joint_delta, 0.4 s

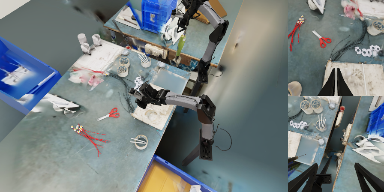R joints -41 89 110 -90 -17 -36, 268 -476 305, 46 1 -89, -3 -100 -2, 92. L joints -20 109 89 -27 -2 -7, 495 142 161, 65 -20 -73, -23 -97 5, 5. Camera 364 702 1161, 8 -52 -85, -99 -15 0

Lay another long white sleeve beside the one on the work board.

L440582603390493453495
